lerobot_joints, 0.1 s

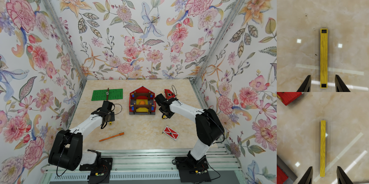R joints 30 100 68 -47 26 75, 336 -195 76, 36 -30 -88, -72 -69 -6, 37. L joints -15 78 42 -27 -10 -19, 303 259 64, 47 6 -88, 12 -99 0, 35. Camera -130 47 872, 65 -2 -76, -1 -100 1
{"right_j1.pos": 29.9, "right_j2.pos": 100.0, "right_j3.pos": 67.9, "right_j4.pos": -47.4, "right_j5.pos": 26.0, "right_j6.pos": 74.9, "right_grip.pos": 40, "left_j1.pos": -14.7, "left_j2.pos": 78.5, "left_j3.pos": 41.8, "left_j4.pos": -27.5, "left_j5.pos": -9.7, "left_j6.pos": -19.0, "left_grip.pos": 39}

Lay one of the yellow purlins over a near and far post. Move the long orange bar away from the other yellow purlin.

{"right_j1.pos": 29.8, "right_j2.pos": 102.0, "right_j3.pos": 67.7, "right_j4.pos": -48.5, "right_j5.pos": 27.6, "right_j6.pos": 75.0, "right_grip.pos": 42, "left_j1.pos": -14.7, "left_j2.pos": 78.5, "left_j3.pos": 41.8, "left_j4.pos": -27.5, "left_j5.pos": -9.7, "left_j6.pos": -19.0, "left_grip.pos": 39}
